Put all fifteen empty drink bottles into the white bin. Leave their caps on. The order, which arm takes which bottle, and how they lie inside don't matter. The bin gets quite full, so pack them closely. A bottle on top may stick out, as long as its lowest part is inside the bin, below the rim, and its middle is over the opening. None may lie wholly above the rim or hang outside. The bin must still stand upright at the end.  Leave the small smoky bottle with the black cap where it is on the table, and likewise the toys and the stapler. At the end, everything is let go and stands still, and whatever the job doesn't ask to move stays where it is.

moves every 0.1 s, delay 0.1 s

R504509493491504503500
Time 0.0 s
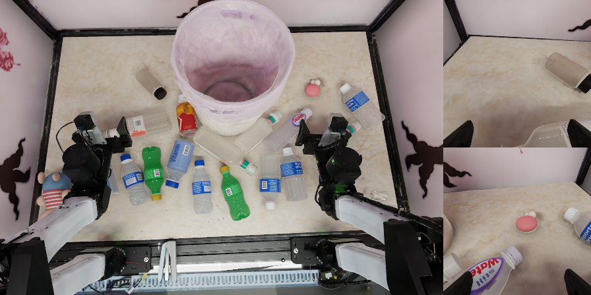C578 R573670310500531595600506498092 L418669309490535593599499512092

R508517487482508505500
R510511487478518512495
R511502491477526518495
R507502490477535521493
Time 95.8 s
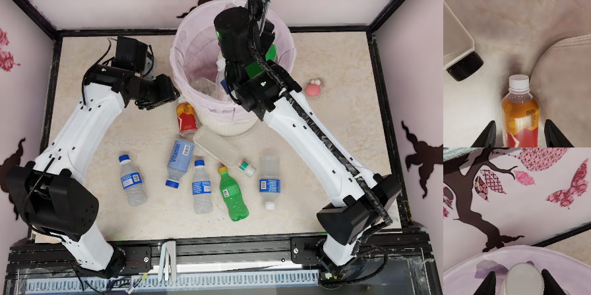C578 R517614353515529594595522478046 L464668326535590527590460518048

R500502499498499498500
R499498496496495496500
R497497493493492494500
R497483482489483490500
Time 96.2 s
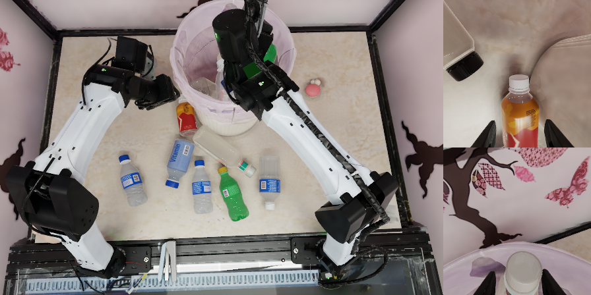C578 R517616353515532594596516479046 L464668326535590527590460518048

R498466472487475489500
R499458454482467487500
R501453438479461487500
R503463424476459488500
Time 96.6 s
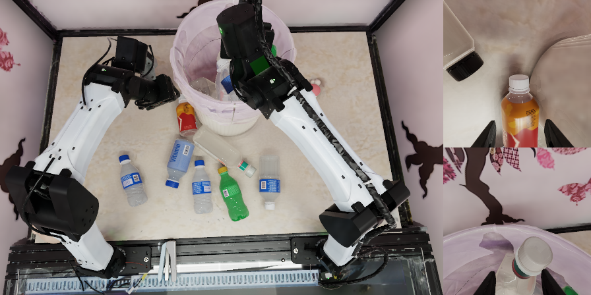C578 R514614347500545590600502499046 L464668326535590527590460518048

R502482416472458488500
R502498411470459490500
R502504409470461492500
R506494430480473497500
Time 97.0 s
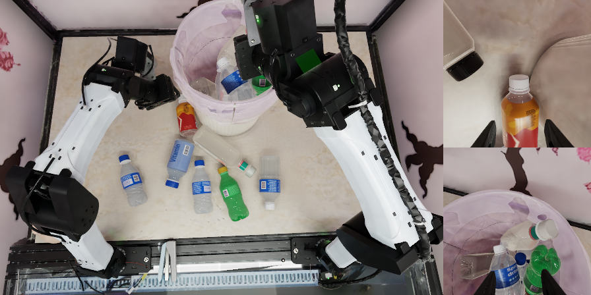C578 R515606324473567569591495540046 L464668326535590527590460518048

R509479451491485502500
R508475470498492504500
R507479480500496504500
R506483485500497503500
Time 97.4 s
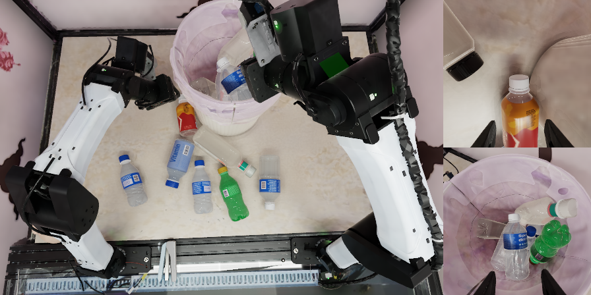C578 R517605315467573560586497551046 L464668326535590527590460518048

R505484487500498503500
R505484488501499504500
R504485489501499504500
R504488490501499503500
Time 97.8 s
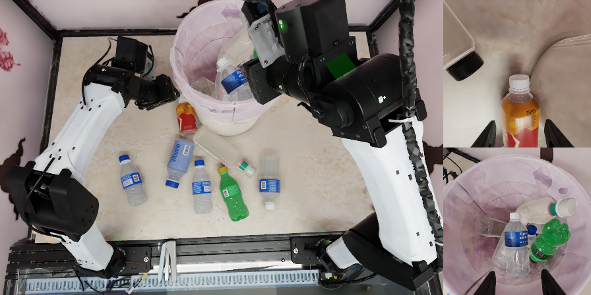C578 R517603314466573560586497552046 L464668326535590527590460518048

R503492493
R501497496
R500502499
R500504501
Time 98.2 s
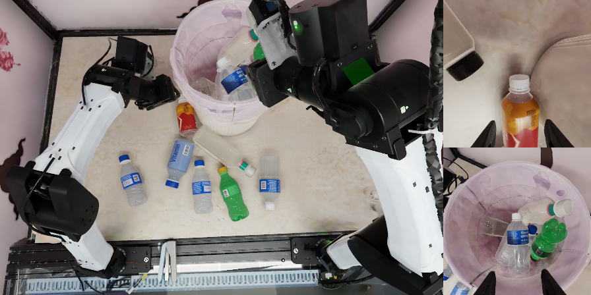C578 R518600312464571560585499552046 L464668326535590527590460518048

R500503501
hold
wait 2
L504504509503499499500
L507508517505498499500
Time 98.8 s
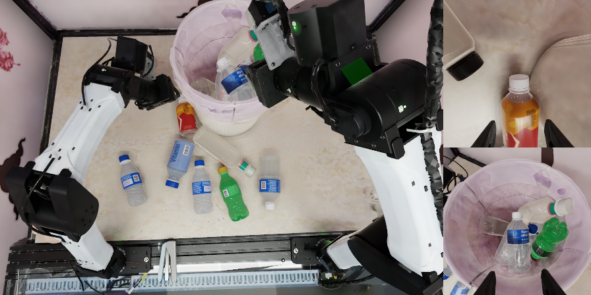C578 R518601312464572560585499552046 L464668327535590528590460518048

L513523524505498499500
L518539527504499499500
L519552522499500500500
L519559515496500501500
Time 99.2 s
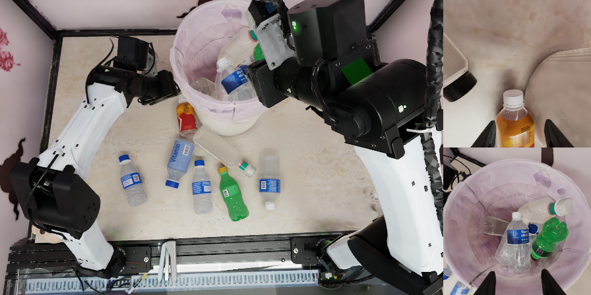C578 R518601312464572560585499552046 L466673333536587533589457516048

L516546507495500501500
L512530503496501501500
L508518503
L506514504
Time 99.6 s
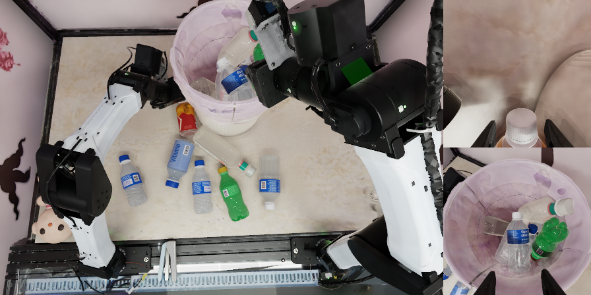C578 R518601312464572560585499552046 L469682333535589529589459517048

L506514504
L506515503
L506515502
L506515502
